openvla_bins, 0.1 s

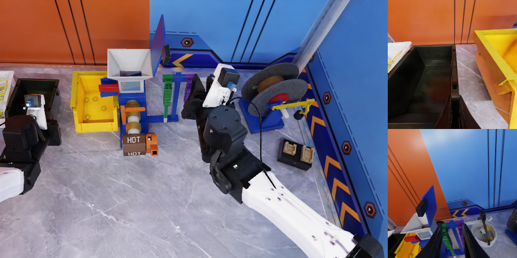R 19 -110 661, -13 -85 51, 92 9 39, 31. L -419 -31 835, -12 -55 82, 99 2 16, 10. Camera 847, 14 -50 -85

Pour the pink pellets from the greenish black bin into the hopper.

128 128 128 128 128 128 85 128 129 130 128 128 128 0
